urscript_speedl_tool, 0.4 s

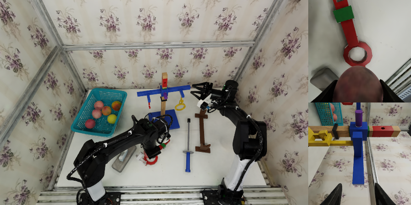R 212 643 607, -94 0 35, 0 -100 0, 50. L -30 813 320, 1 100 0, 51 -1 -86, 63. Camera 923, -1 78 63, 100 1 0

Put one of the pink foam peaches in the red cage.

speedl(in_tool([0.000, 0.000, 0.000, 0.00, 0.00, 0.00]), a=5) # right
rq_move(119) # right
speedl(in_tool([0.030, -0.011, 0.102, 0.05, 0.12, 0.00]), a=5) # left
rq_move(103) # left
